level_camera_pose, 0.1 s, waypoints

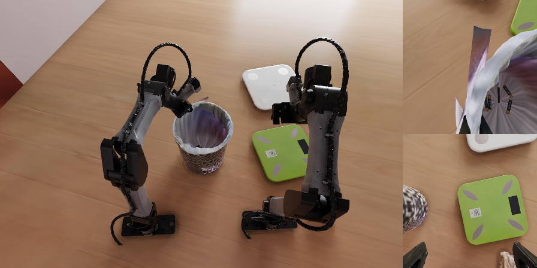R 279 609 450, -2 89 46, 100 2 2, 93. L -58 696 560, 50 80 33, 58 -3 -81, 8. Camera 917, -1 84 54, 100 2 0
R570652362498589546600502502093 L485674390550580533558497419008

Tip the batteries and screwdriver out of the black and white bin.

L485664390550580533558497419000
